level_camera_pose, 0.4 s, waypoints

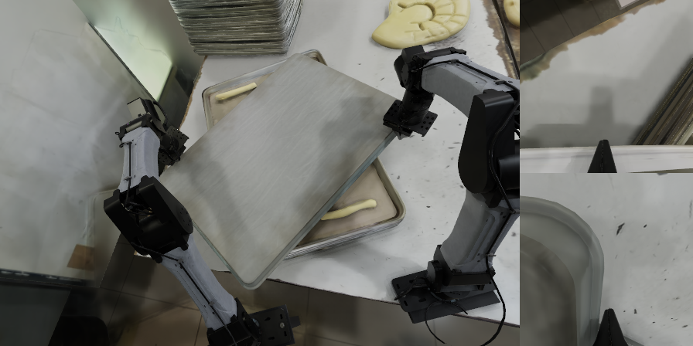R 238 654 424, 1 100 5, 77 2 -64, 0. L -414 626 457, -15 92 37, 64 -19 74, 0. Camera 732, -21 86 47, 97 24 0
R560663356501600505577502436000 L397657364485592537564481574000

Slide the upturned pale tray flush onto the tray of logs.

R559664354501600505576503435000 L395658364485592536565482574000
